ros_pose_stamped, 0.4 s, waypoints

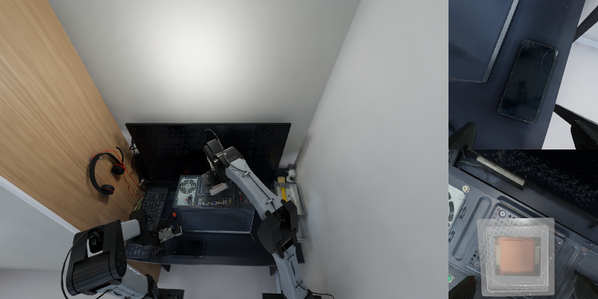R 404 30 334, 31 16 -94, 48 -88 1, 92. L 212 241 124, 17 -50 -85, -94 -34 1, 90. Camera -44 -24 984, 70 4 -71, 4 -100 -2
right_pose: {position: {x: 0.4045, y: 0.0303, z: 0.3342}, orientation: {x: -0.953, y: -0.246, z: -0.173, w: 0.040}}
right_gripper: {position: 0.0915}
left_pose: {position: {x: 0.2118, y: 0.2405, z: 0.1243}, orientation: {x: 0.788, y: -0.550, z: 0.223, w: 0.162}}
left_gripper: {position: 0.0895}

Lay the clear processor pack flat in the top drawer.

right_pose: {position: {x: 0.4129, y: 0.0427, z: 0.2993}, orientation: {x: -0.951, y: -0.253, z: -0.174, w: 0.037}}
right_gripper: {position: 0.0922}
left_pose: {position: {x: 0.2120, y: 0.2406, z: 0.1244}, orientation: {x: 0.788, y: -0.550, z: 0.223, w: 0.162}}
left_gripper: {position: 0.0904}
